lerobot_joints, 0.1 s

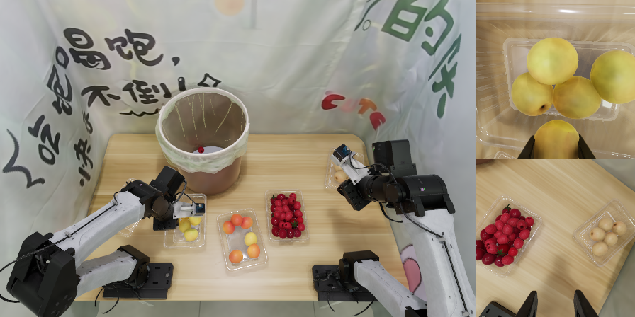R joints 7 51 66 -76 -7 -28, 189 -267 244, 47 18 -86, 56 -82 14, 34. L joints -29 63 34 -51 0 56, 164 221 56, 15 -8 -99, -99 -9 -15, 34. Camera -152 21 898, 54 0 -84, 1 -100 1
{"right_j1.pos": 6.6, "right_j2.pos": 50.7, "right_j3.pos": 66.2, "right_j4.pos": -76.1, "right_j5.pos": -6.9, "right_j6.pos": -28.1, "right_grip.pos": 36, "left_j1.pos": -28.5, "left_j2.pos": 63.1, "left_j3.pos": 34.3, "left_j4.pos": -51.4, "left_j5.pos": -0.5, "left_j6.pos": 56.3, "left_grip.pos": 35}

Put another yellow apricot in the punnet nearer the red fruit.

{"right_j1.pos": 6.6, "right_j2.pos": 50.7, "right_j3.pos": 66.2, "right_j4.pos": -76.1, "right_j5.pos": -6.9, "right_j6.pos": -28.1, "right_grip.pos": 36, "left_j1.pos": -28.8, "left_j2.pos": 64.9, "left_j3.pos": 29.7, "left_j4.pos": -43.5, "left_j5.pos": -0.7, "left_j6.pos": 58.0, "left_grip.pos": 30}
